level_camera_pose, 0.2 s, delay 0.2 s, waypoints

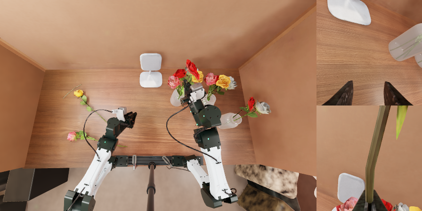R 142 528 236, -35 1 94, 93 -15 35, 5. L -119 819 148, 51 50 71, 82 -53 -21, 34. Camera 998, 4 97 24, 100 -4 0
R535632309465501594593485535005 L470705287551550571582447479034

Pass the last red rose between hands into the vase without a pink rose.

R555633307479502598597485521000 L462710285536563569579440513034
